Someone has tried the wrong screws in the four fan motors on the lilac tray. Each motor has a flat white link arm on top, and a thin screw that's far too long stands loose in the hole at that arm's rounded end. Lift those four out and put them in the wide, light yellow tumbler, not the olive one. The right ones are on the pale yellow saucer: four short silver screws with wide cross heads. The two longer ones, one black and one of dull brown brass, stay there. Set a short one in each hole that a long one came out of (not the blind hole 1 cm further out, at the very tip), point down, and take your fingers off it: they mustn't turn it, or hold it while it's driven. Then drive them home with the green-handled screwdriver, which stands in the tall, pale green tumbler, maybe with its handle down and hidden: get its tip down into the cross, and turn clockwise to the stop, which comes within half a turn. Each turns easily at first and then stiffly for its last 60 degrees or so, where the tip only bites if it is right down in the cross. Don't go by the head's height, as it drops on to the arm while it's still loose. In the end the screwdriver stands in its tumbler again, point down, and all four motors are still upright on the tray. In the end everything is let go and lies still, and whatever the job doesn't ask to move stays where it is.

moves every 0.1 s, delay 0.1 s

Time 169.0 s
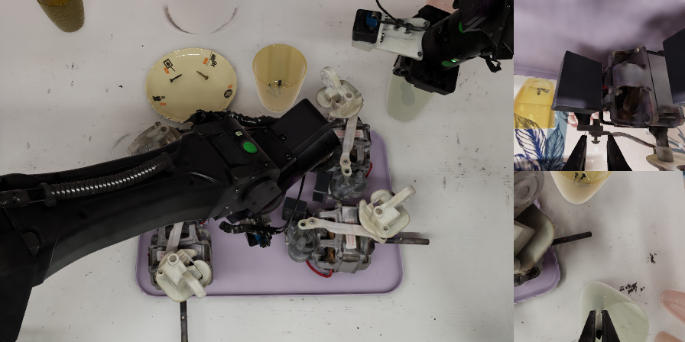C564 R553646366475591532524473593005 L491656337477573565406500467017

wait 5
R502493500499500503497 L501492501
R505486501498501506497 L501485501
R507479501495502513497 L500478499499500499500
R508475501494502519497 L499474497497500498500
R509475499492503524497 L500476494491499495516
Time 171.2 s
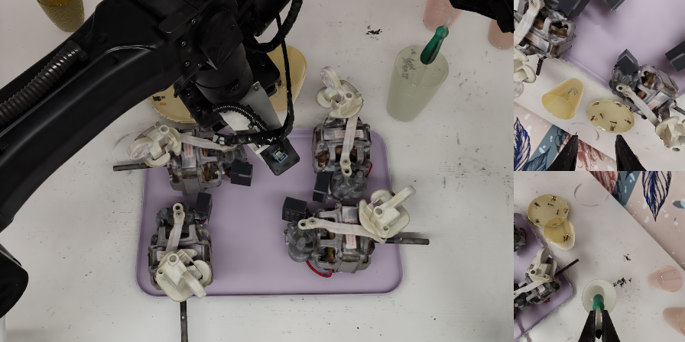C564 R562612368452577541561495579005 L498634338516596525418527450032

R474455486503512500497 L513499493475496480500
R471456486505513500497 L513499493475496480500
R469456486507514501497 L513498492475496480500
R469460485508515503497 L514496493475496479500
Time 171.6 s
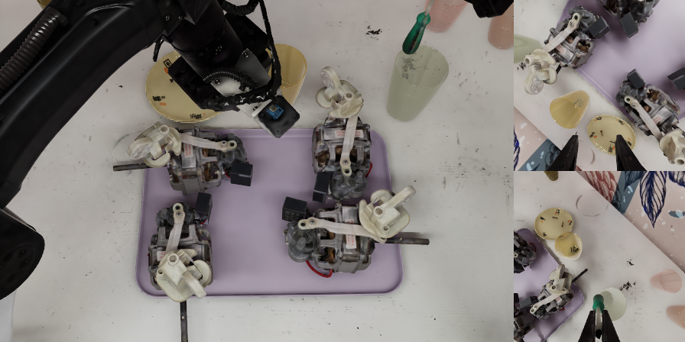C564 R552603364455578544566496575005 L501630340533594510427532440032

R469463487510516504497 L514495494475496478500
R469470487511516506497 L514494495475496477500
R469475488511516508497 L514493496475496477500
R470479489512517511497 L515492497475497477500
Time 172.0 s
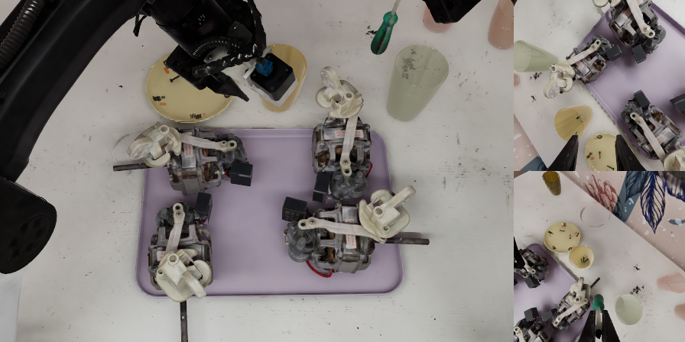C564 R540597357458575551573495569005 L503625341551586496437535430032

R470479490513517513497 L515491498476497476500
R472482491514516514497 L515490498476497476500
R472482492515516516497 L514489498476497475500
R475489494515515517497 L514487501477498475500
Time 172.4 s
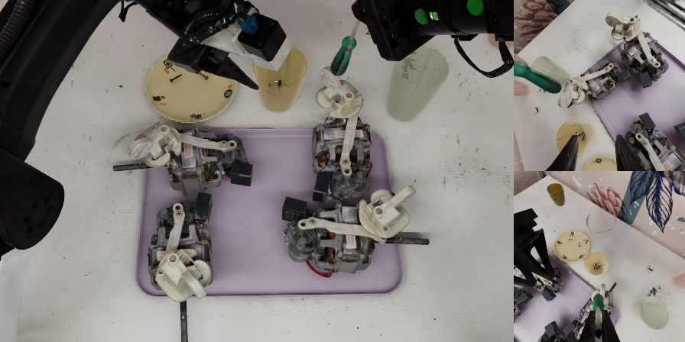C564 R529600350458571557579498561005 L506621342568572485448534422032

R478492496514514517497 L514487502478498475500
R486486501513512515497 L511492502483499480500
R492484504512509512497 L509494501485499483500
R495483503511507510497 L508496502488500486500
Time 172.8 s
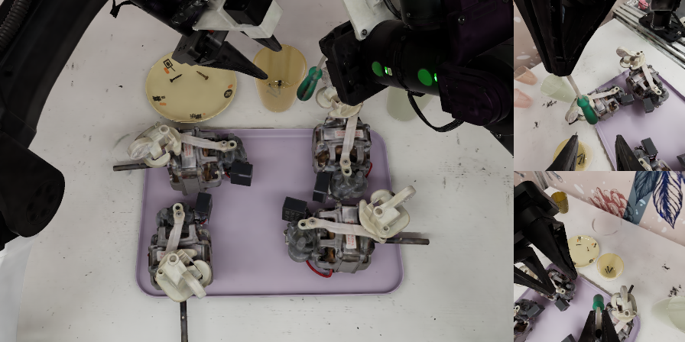C564 R522607345456565562583503555005 L508617343580555478456529415032

R496487499510506508497 L507495502490500487500
R495488497508504507497 L506496503491500489500
R496487499508504506497 L504499504492500490500
R498485501508504506497 L503501503492500491500
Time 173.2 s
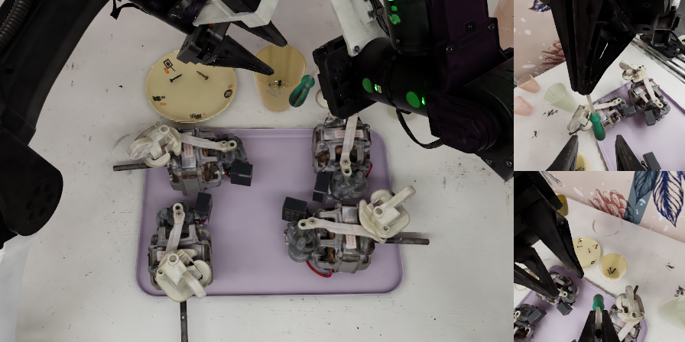C564 R521610343456564563584505553005 L510614343585547475459528413032

R498485500508504506497 L503503504492500492500
R498485499508503506497 L502503503492500493500
R497485499508503506497 L503501503493500493500
R498483500508503505497 L502503503494500493500
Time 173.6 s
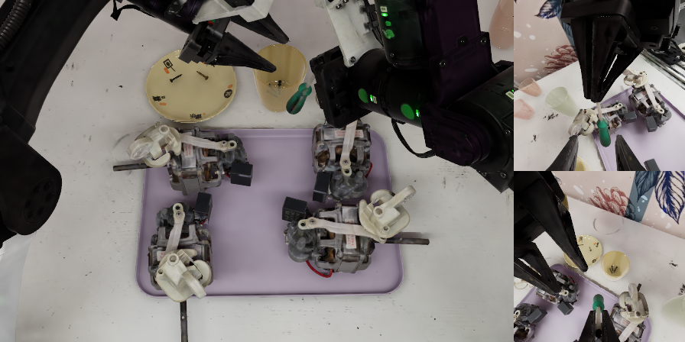C564 R520613342456563563585506553005 L510613343587542475461527412032

R498481502508503505497 L501504503490499491500
R499479503508503505497 L500504503486499489500
R500479503508504505497 L499498503489499489500
R500479503507504505497 L500491502494500490500
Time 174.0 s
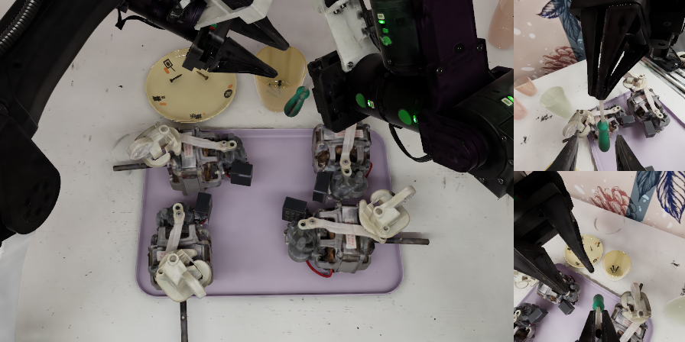C564 R520613342455563563584506553005 L511616344589537472463521409032

R500480502507503505497 L500492500496500492500
R500481502506503504497 L501493499497501494500
R500487502505502503497 L500494498497501495500
R500494502 L500492498498501495500
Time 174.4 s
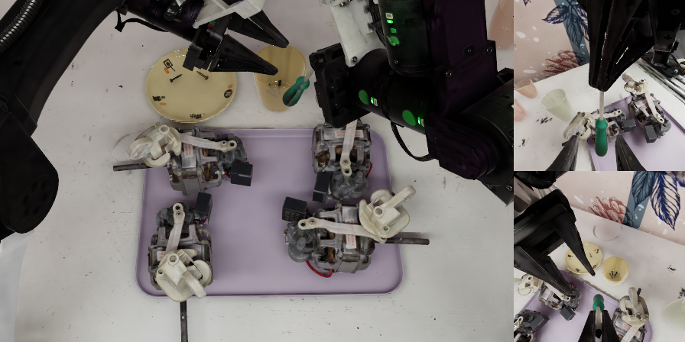C564 R520609342455558568585506552005 L511616345590533472464519409032

L500493500499500496500
R500502500 L499495500500500497500
R500503500 L499498500
R500503500
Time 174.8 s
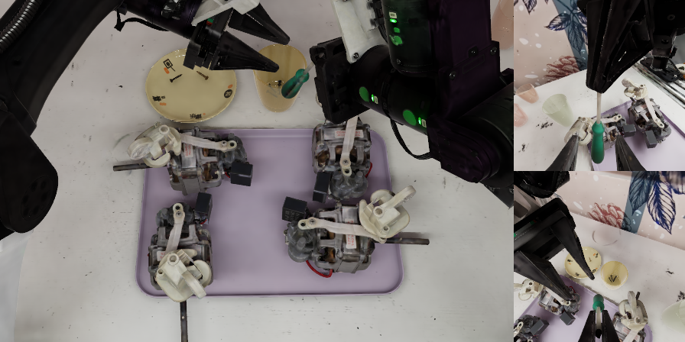C564 R520608342455556569586506551005 L511614345591529471465520408032

R500502500
R500502500 L500498499
R500502500 L500498499
hold
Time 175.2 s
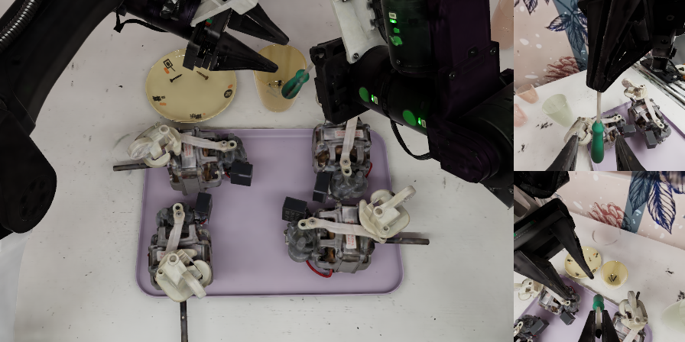C564 R520608342455556569586506551005 L511614345591529471465519408032

R500502500
hold
R499502500 L500502500
L500502500
L500502500
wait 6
L506503499500500500495
L512505496500500501495
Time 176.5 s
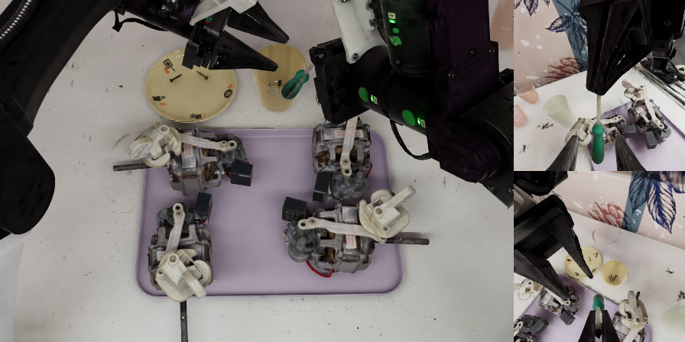C564 R520608343455557569586506551005 L511614345591529471465520408031

L517505496501500500494
L519500497503499500500
L517496498505500499500
L515495500505499499500
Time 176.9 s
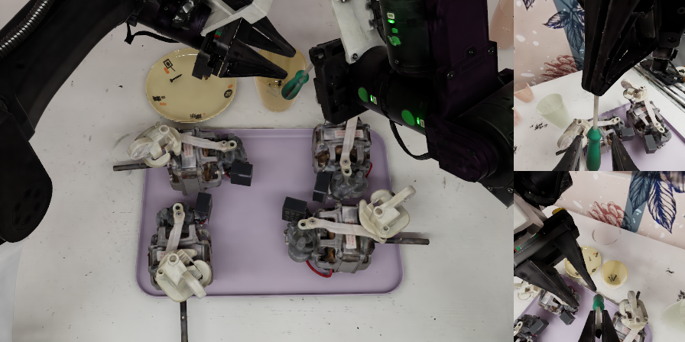C564 R520608343455557569586506551005 L514617343591529471465517408025

L512497502504499500500
L512500501503499500500
L510499501503499500500
L509500498
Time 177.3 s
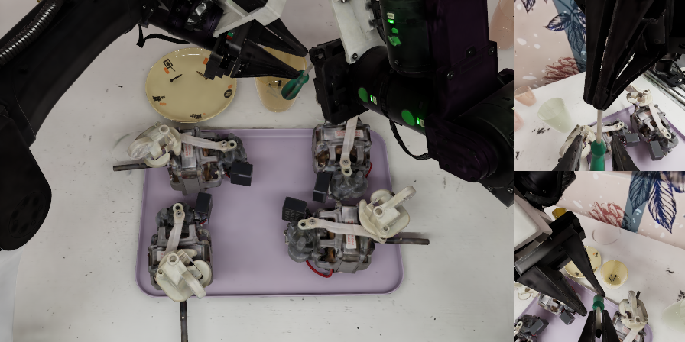C564 R520608343455557569586506551005 L517617343592528472466519408025

L508499497502500501500
L509498496
L508497497
L506497498
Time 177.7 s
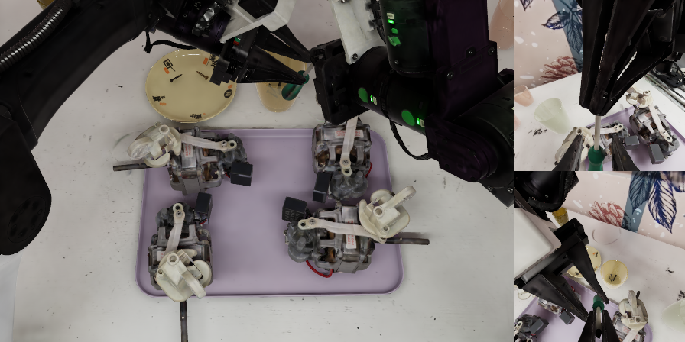C564 R520608343455557569586506551005 L519618342591529471465518408025

L504497499
L503497500
L503497500
L503497499
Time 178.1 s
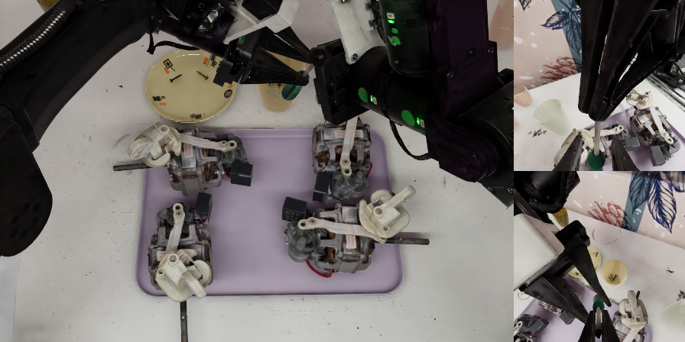C564 R520608343455557569586506551005 L519618342591529471465518408025

L502497499
L501498499
hold
hold
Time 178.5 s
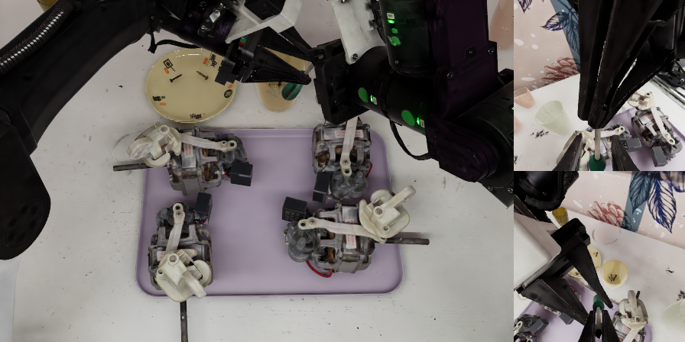C564 R520608343455557569586506551005 L520617341591529472465520408025

hold
hold
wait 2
L500501500500500500476
L500500500500500500476
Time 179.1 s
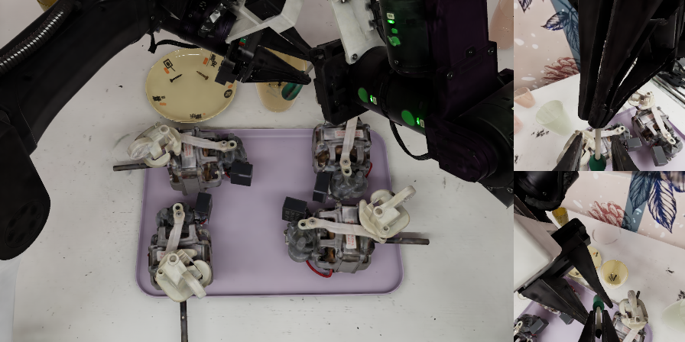C564 R520608342455557569586506551005 L520617341591530472465520408017

L500500500500500500491
hold
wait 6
R500499500500500500514
R500500500500500500513
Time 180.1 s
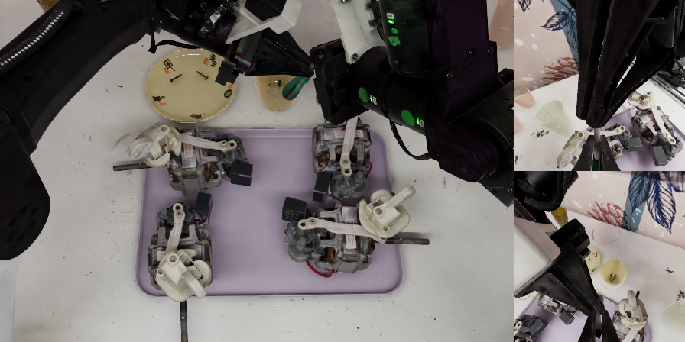C564 R520608343455557569586506551006 L520617341591530472465520408004

R500500500500500500510
hold
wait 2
R503491496499500499500
R506483492
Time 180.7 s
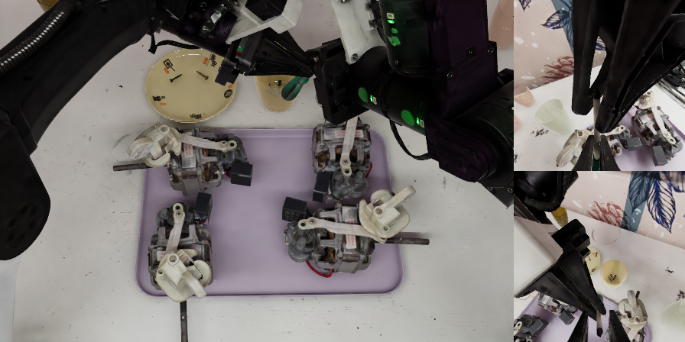C564 R520608343455557569586506551017 L520618342591530472466520408004

R508476487498498498522
R510474483497497497522
R509474481498491495512
R508474481500487495500
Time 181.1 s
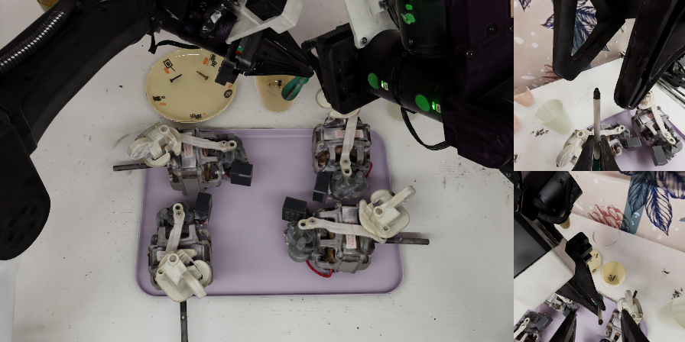C564 R521600341455558568585506552038 L520618342591530472466520408004

R506479482502481493500
R506484484503477492500
R505488486505474492500 L500499500489497503497
R503490487505473492500 L500499500478493506497
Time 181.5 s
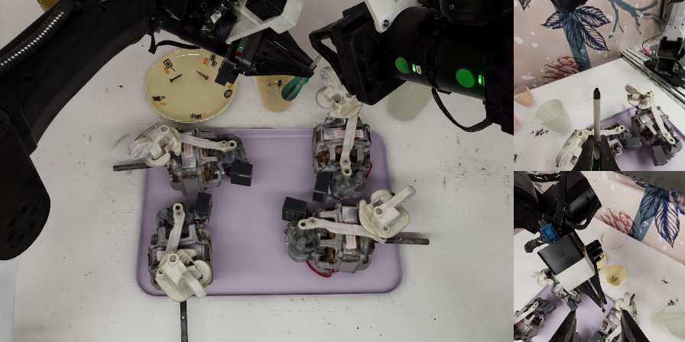C564 R522592338447558562576500565038 L520618341591530472466519408004

R502495487505472492500 L500499501459487511497
R501498488505472492500 L501499501445482515497
R501502488504472491500 L501499501434478519497
R501505488503472490500 L501499501428476521497
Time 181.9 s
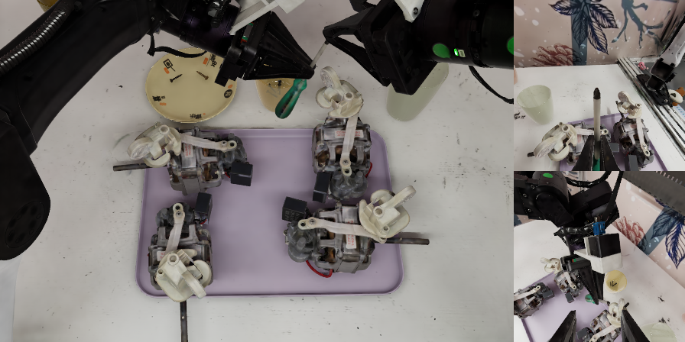C564 R523588336438558552558490581038 L520618342591530472477482404004

R500505488503472490500 L501499501425475522497
R500506487502472491500 L501499501423475522497
R501506487502471492500 L501499501422474522497
R501505486502471493500 L501499501421474523497
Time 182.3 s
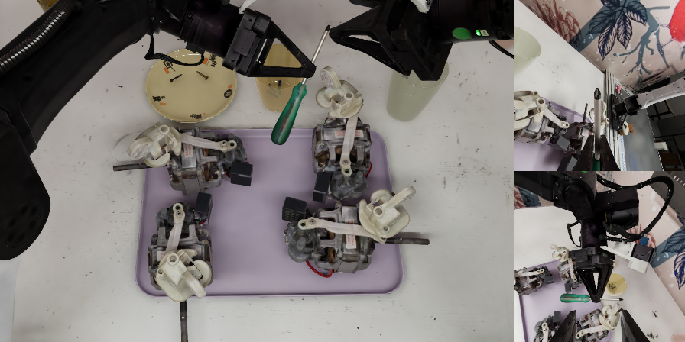C564 R523587336432562540536481591038 L520618343591531473508422438004

R501505489501476496500 L501499501431477520497
R501505491500481497500 L500499501441481517497
R502504494500486499500 L501499501450483514497
R502503496500489500500 L501499501456485512497
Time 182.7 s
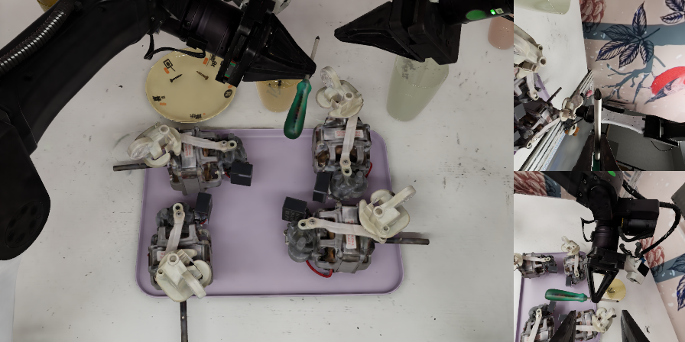C564 R522586336428564528515475596038 L520619344591531473533405501004

R502504495498492500500 L501499501448483514497
R502504494497495501500 L501499501439480517497
R502504494496496501500 L500498501435478519497
R502505494496498501500 L501498501434478519497
